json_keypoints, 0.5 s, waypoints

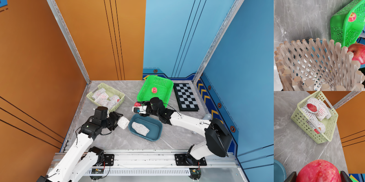R 306 43 189, 52 74 -43, 71 -10 69, 59. L 215 166 171, 52 -55 -65, 50 -42 75, 60. Camera -135 50 879, 65 0 -76, 0 -100 0
{"right": {"points": [242.9, -45.6, 240.1, 277.7, 46.8, 161.4, 333.8, 38.6, 215.9]}, "left": {"points": [152.9, 232.0, 249.6, 235.4, 149.2, 201.3, 195.2, 183.0, 141.0]}}

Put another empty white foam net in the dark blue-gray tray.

{"right": {"points": [378.1, -134.3, 249.2, 426.7, -60.8, 165.7, 457.8, -78.6, 176.5]}, "left": {"points": [178.0, 16.3, 263.9, 230.8, -32.1, 165.7, 205.2, -8.4, 148.0]}}
